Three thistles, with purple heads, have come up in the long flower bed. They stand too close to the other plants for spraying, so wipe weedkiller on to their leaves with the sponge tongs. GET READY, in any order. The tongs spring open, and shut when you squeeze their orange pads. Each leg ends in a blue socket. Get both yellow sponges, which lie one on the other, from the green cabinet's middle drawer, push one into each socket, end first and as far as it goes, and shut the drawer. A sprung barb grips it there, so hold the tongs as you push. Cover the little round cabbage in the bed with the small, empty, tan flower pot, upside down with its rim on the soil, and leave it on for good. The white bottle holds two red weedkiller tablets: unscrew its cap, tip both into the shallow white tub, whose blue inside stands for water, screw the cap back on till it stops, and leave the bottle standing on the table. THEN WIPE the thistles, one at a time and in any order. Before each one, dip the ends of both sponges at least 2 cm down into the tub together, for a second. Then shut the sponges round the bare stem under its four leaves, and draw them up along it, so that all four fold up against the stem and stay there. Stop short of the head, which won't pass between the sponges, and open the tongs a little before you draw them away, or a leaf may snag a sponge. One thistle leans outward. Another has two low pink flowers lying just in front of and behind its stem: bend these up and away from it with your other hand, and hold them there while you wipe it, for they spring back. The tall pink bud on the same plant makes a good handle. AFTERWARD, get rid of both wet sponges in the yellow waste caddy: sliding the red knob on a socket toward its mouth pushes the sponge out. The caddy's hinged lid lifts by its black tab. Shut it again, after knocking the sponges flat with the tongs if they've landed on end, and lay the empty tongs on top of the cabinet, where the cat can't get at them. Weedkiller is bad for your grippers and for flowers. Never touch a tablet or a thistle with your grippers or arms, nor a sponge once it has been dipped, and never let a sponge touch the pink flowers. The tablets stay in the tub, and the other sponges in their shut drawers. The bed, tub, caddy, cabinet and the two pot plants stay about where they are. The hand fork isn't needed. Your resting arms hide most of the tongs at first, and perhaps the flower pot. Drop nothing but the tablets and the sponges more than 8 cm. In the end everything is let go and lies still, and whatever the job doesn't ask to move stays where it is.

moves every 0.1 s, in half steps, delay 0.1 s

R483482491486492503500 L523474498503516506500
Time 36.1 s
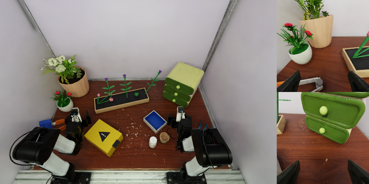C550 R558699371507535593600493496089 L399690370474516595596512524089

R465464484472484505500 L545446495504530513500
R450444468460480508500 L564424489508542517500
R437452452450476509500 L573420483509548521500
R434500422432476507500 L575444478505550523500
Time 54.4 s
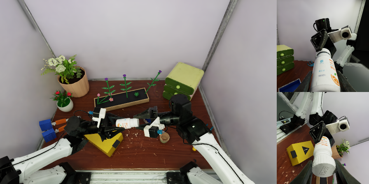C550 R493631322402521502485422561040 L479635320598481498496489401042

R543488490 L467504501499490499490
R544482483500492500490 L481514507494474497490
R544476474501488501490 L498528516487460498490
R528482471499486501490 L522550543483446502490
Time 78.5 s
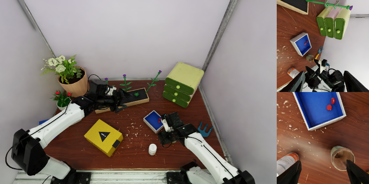C550 R536697333488594533594500534084 L482653365581549532540414530072

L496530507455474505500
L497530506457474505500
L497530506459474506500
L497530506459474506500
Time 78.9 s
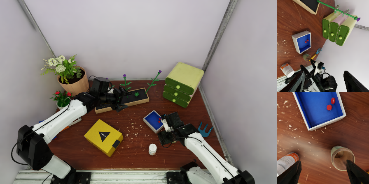C550 R536697333488594533594500534084 L482655368578555531534422552072

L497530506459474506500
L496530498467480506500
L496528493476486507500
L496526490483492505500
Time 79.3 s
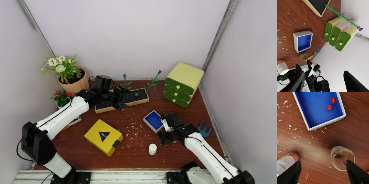C550 R536697333488594532594500534084 L482656370575559531529429564072

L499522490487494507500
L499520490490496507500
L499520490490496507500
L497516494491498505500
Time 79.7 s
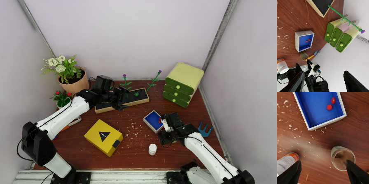C550 R536697333488594532594500534084 L482657369574560530529432567072

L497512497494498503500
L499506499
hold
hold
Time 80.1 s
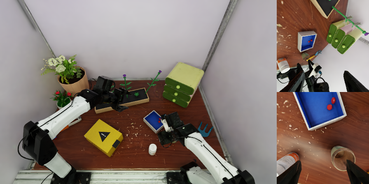C550 R536697333488594532594500534084 L482658369573562529529434569072

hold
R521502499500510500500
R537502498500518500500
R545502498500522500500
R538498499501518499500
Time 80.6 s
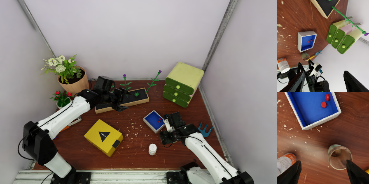C550 R539698333490594532596500528084 L482658369573562529529434569072

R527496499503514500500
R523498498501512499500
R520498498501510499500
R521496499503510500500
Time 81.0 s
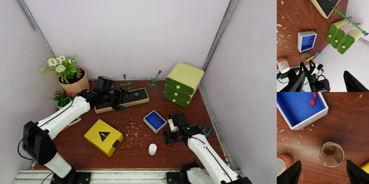C550 R544699333493594533598500521084 L482658369573562529529434569072

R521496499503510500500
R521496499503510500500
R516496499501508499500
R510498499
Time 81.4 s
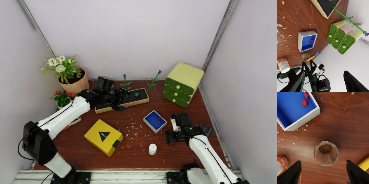C550 R547699333495594533599500514084 L482659369572562529529434570072

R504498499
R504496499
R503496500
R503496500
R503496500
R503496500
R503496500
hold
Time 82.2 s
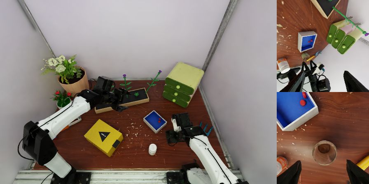C550 R548698332495594533599500514084 L482659369573562529529434569072

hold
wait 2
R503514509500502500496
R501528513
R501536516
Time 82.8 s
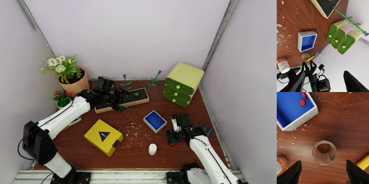C550 R548700332496594533599500513081 L482659369573562529529434569072

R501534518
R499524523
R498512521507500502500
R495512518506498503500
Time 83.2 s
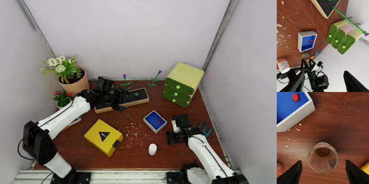C550 R549704333496595532599500512081 L482659369573562529529434569072

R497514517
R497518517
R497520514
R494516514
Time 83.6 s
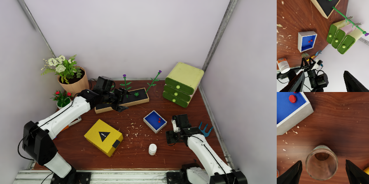C550 R549706335497594533599500511081 L482659369573562529529434569072

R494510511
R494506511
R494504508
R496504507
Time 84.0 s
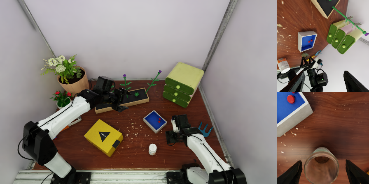C550 R549707336496594534599500511081 L482659369573562529529434569072

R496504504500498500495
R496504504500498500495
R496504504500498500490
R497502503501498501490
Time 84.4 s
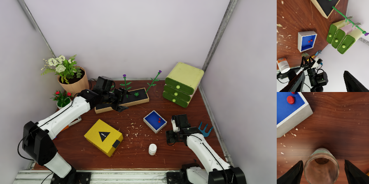C550 R549708336496594533599500511073 L482659369573562529529434569072

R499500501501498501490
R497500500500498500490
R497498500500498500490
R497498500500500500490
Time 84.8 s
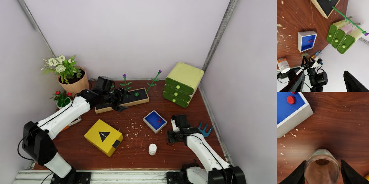C550 R549708336496594534599500511058 L482659369573562529529434569072

R500498500500500500490
R500498500500500500490
R500498500500500500495
R500500500500500500495
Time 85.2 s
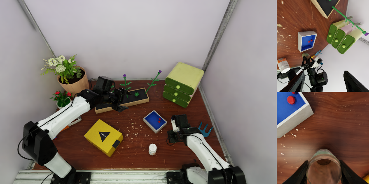C550 R549708336496594534599500511055 L482659369573562529529434569072

R500498500500500500495
R500500500500500500505
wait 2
R497462503503500500500
R491426505504500502500
R468412522520504509500
